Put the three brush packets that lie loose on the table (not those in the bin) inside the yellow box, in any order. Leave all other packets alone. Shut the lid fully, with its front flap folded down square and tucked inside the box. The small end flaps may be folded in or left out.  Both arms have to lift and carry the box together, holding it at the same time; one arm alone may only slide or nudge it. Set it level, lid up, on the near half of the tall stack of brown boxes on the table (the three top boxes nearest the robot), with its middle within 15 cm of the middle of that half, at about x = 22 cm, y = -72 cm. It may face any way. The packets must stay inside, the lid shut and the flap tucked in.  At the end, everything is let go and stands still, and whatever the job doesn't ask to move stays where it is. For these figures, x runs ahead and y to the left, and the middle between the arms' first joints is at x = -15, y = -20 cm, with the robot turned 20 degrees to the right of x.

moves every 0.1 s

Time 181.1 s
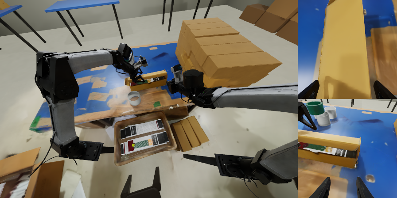C558 R528600346462542582591500542043 L484609365564575513520500402089

L494499498
L495499499
L496499500
L497500501
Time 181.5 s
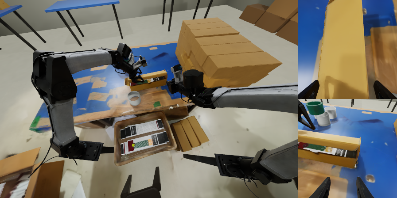C558 R528600346462542582591500542043 L483608364564576514521500402089

L498502501
L499502501
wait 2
L499501494498499502500
L499501489496499504500
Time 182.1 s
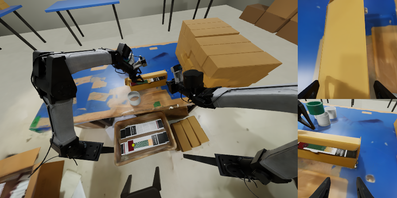C558 R528600346462542582591500542043 L483609364562577515522500403089

L504496483497499506500
L510490477497499508500
L515491477500500506500
L515495479501500504500
